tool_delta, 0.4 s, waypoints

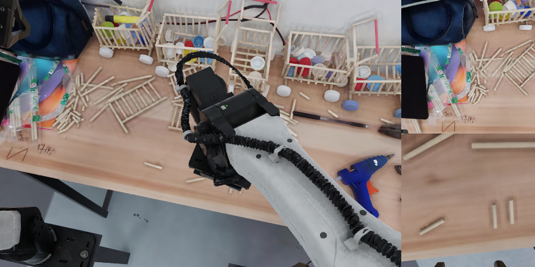R 37 603 163, -1 100 3, 93 2 -36, 35. L -294 389 321, 8 90 43, 98 1 -20, 94. Camera 683, 0 93 37, 100 0 0

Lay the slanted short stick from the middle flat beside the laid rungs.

R484460506496499589501 L500500500
